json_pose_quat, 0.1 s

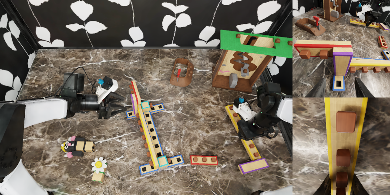R 261 -360 29, 3 -1 -100, 24 -97 2, 31. L 356 102 97, 18 -91 -37, -96 -25 15, 48. Camera 1 5 712, 53 1 -85, 0 -100 -1
{"right": {"position": [0.261, -0.360, 0.029], "rotation": [0.006, 0.993, 0.120, 0.016], "gripper": 0.031}, "left": {"position": [0.356, 0.102, 0.097], "rotation": [0.392, 0.680, -0.472, 0.402], "gripper": 0.048}}

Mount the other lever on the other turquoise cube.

{"right": {"position": [0.258, -0.359, 0.015], "rotation": [0.001, 0.993, 0.119, 0.005], "gripper": 0.000}, "left": {"gripper": 0.049}}
